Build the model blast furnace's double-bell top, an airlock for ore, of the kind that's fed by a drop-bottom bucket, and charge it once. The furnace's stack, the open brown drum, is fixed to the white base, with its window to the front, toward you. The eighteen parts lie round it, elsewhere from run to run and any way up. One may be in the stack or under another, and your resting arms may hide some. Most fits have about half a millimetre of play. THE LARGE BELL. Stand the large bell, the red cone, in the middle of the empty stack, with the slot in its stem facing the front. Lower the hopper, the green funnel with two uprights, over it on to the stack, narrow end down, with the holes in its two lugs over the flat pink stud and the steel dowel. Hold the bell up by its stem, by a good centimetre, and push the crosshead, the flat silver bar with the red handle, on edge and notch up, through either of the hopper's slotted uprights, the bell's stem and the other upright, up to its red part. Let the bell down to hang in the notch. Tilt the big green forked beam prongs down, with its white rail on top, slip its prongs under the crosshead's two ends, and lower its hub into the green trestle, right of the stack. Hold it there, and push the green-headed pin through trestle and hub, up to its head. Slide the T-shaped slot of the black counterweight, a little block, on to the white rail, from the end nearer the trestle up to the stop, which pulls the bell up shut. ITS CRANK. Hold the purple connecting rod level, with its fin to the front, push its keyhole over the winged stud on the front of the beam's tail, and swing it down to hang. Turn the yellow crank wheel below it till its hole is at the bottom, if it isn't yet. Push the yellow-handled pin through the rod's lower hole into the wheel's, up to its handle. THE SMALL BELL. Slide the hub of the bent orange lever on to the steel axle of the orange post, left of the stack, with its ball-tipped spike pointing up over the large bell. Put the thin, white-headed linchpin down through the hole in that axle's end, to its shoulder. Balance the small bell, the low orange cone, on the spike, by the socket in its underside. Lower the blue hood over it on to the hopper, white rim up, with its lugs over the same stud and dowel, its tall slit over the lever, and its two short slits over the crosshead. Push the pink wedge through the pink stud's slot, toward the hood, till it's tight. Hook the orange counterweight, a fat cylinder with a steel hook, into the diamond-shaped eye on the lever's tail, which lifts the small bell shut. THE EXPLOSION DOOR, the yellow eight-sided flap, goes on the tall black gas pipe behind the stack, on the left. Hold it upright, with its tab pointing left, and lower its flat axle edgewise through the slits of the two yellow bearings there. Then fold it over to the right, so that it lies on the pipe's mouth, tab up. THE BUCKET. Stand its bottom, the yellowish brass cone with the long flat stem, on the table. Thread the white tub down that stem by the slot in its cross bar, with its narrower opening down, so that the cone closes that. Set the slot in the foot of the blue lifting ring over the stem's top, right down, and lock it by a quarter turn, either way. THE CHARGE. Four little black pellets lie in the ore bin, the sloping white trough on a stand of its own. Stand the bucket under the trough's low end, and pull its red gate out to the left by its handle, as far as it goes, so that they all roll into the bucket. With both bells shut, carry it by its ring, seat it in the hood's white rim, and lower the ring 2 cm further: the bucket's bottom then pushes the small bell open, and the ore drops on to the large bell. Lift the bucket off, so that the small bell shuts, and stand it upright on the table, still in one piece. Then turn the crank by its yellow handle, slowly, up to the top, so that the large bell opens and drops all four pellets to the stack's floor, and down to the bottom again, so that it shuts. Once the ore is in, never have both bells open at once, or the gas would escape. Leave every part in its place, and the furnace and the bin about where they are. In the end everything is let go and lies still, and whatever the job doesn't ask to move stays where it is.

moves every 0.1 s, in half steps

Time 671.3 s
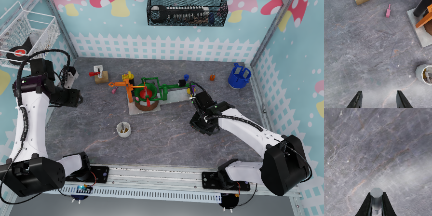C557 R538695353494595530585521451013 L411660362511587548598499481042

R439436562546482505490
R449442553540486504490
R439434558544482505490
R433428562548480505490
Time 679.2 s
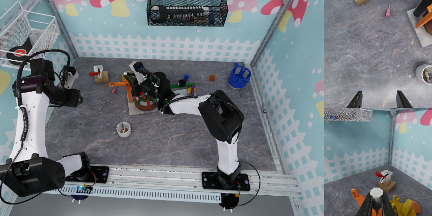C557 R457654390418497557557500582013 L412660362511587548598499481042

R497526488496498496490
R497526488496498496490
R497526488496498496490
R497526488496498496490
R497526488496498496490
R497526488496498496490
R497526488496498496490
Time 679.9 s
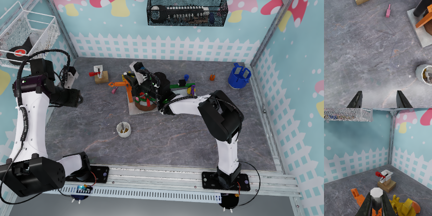C557 R457654390418497557557501582013 L412660362511587548598499481042

R497524488496498496490
R498516492
R498506496
hold
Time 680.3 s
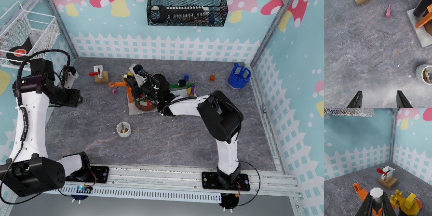C557 R457657389418499557557501582013 L412660362511587548598499481042

hold
R500506498
R500512498
R500518498
R500518498
R500512498
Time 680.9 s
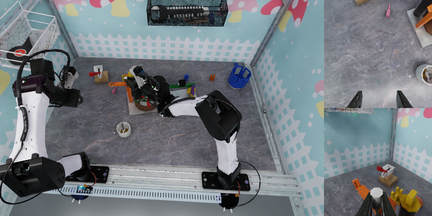C557 R457660389418499557557501582013 L412660362511587548598499481042

hold
hold
hold
hold
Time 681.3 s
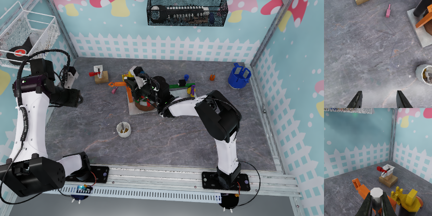C557 R457660389418499557557501582013 L412660362511587548598499481042

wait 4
R500504500
R500510502
R500516502
R500522502
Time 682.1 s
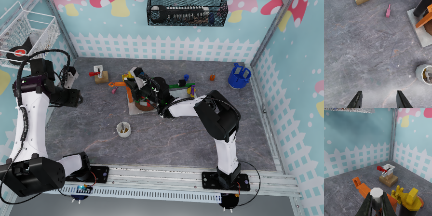C557 R457661388417499556556501583013 L412660362511587548598499481042

R500518502
R500516502
R500522502
R500522502
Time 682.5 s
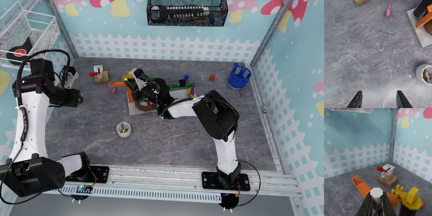C557 R457662388418497557557500582013 L412660362511587548598499481042

R500522502
R500520502
R500520502
R500520502496500496490
R500520502496500496490
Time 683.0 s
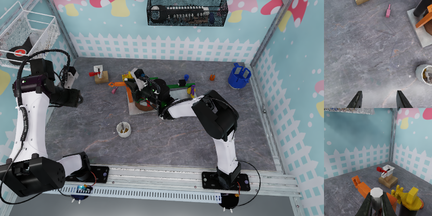C557 R457662389418496557557500582013 L412660362511587548598499481042

R500520502496500496490
R500520502496500494490
R500520502496500494490
R500520502496500494490
R500520502494500494490
R500520502494500496490
R500520502496500496490
R500520502496500494490
R502524504496500494490
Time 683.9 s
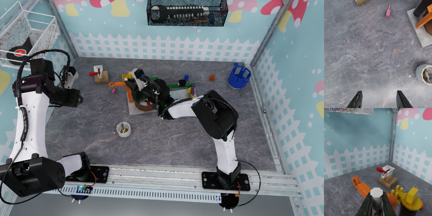C557 R457662389418495557557500582013 L412660362511587548598499481042

R504526506494500494490
R504526506494500494490
R502526506494500494490
R502526504494500494490
R502526504494500494490
R502526504494500494490
R502526504494500494490
R502526504494500494490
R502526504494500494490
R502526504494500494490
R500526504494500494490
R500526502494500494490
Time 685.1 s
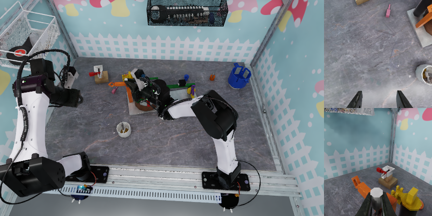C557 R457662388418494557557500582013 L412660362511587548598499481042

R500526502494500494490
R502526504494500494490
R502516504496500494490
R500508502496500496490
R500500500
R500492500498500498490
R502484502
R502476502500500500490
R502476502
R502476502
R502476502
R502476502
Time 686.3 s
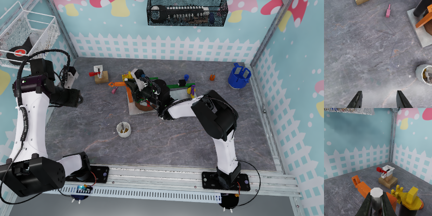C557 R457663389418496557557500582013 L412660362511587548598499481042

R500476500
R500464500504500504490
R500460500506500506490
R502460500506500508490
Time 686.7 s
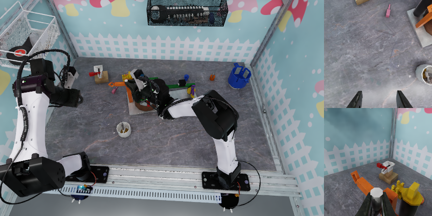C557 R457664389418500557557501582013 L412660362511587548598499481042

R502460500508500508490
R502460500509500510490
R502460498509500510490
R502460498509500510490
R502460498509500510490
R502464500509500510490
R502470500509500510490
R502470500508500508525
R502470498508500508525
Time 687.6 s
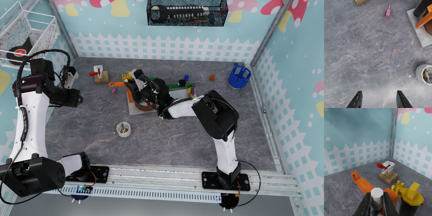C557 R457664389417500556556501583026 L412660362511587548598499481042

R502470498508500508520
R502470500508502508500
R502472500508502508500
R502472500508502508500
R504470502508502508500
R504472502508502508500
R504472502508502508500
R502470500508502508500
R502472500508502508500
R502472502508502508500
R504472502506502508500
R504472502506502508500
R504472502508502508500
R502472500508502508500
R502470500508502508500
R504472502508502508500
R504472502508502508500
R518462491508502508500 L506494530502508500508
R531454480506502508500 L509490558502516498508
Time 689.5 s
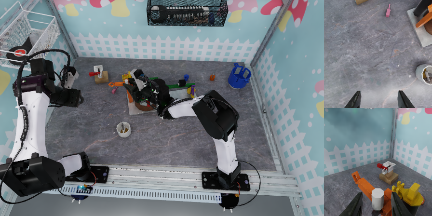C557 R457663388417499556556501583036 L412660363511588546598498480047

R542448472506502508500 L513484583506522498500
R562452468502506504500 L517478595512526497506
R577468472494510498500 L521476593516526497506
R585484477488514495500 L523474589516526497500
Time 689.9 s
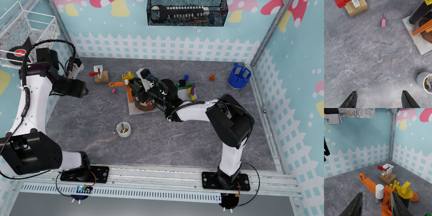C557 R466656382418498557557501582036 L413660376518588545595496470055

R589496481481518491500 L523480589514526497500
R591508483477520489500 L525484589514526497500
R597520484473524488500 L525488589514526497500
R576524494477520489500 L522488569512522497500
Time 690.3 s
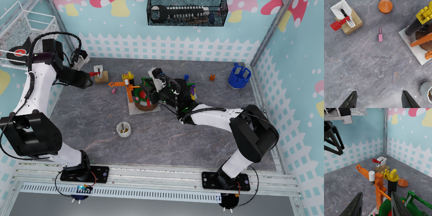C557 R479652378422506562563504578036 L416660389524586545591496459055

R578528492475522487500 L522490567512520497509
R582532489473522486500 L526494569512520497509
R595534485471526484500 L528496577512522497505
R578524490477522487500 L524498563512520497500
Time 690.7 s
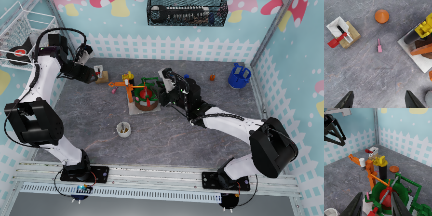C557 R490652375428517568569508571036 L419662398529585545587496452063

R578528490475522487500 L524500563512520497508
R583538487473522486500 L528502567512520497508
R597540482469524484500 L533504580514524495505
R579532485475520485500 L530504566512520495500
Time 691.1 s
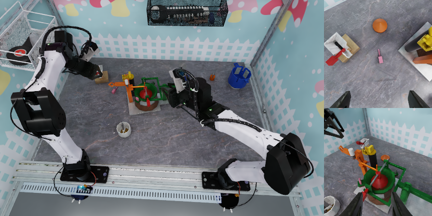C557 R502652373436527572576511564036 L422664408533583544583497444070

R577532484475520485500 L529512560510518495505
R579536481473520484500 L531516560510516497505
R593528481471524484500 L536522570510516497500
R575514486479520489500 L529520558510512497500
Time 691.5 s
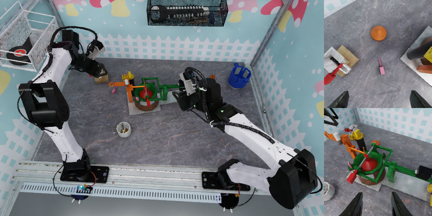C557 R514656370445541573582512556036 L425669416537582543579497439075

R573508486479520489500 L529528554508510498500
R577508484477520487500 L531532552508508498500
R589506479475522487500 L535542560508506498500
R569502482483516489500 L531534550506506498500
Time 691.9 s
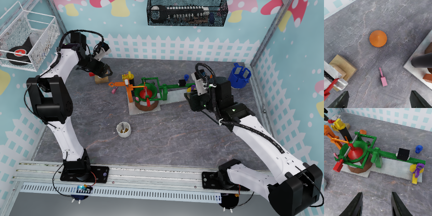C557 R526656368456551573589513545036 L429676422539582542577497436075

R569506478481514489500 L529538548508502498500
R571510476479514487500 L529540550508500498500
R587506475477516485500 L535552554506500498500
R563502478483512487500 L528554542
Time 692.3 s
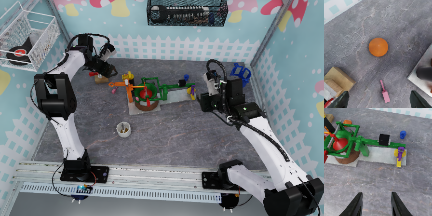C557 R538657365466561572593512534036 L434682428540580544576498435075

R563504476481510487500 L528562538
R569508474479510487500 L526560541
R583506473477514485500 L533564544
R584506471475514485500 L534572542
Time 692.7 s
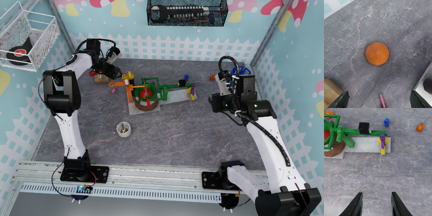C557 R551657362477569568597509524036 L439691432541580543575498434075

R580508467473510486500 L532572540
R565512472477506487500 L522556535
R561514473477506487500 L516542533504496500500
R553514475479504489500 L512530531504496500500
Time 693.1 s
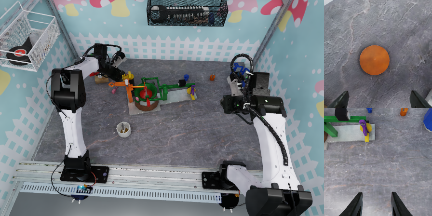C557 R563658359487577562599505515036 L442699436541581543575497434075

R549508483481504491500 L512524529504496500500
R541506486484504493500 L511520523
R533506488486502493500 L509514522
R531506490488502495500 L507506522
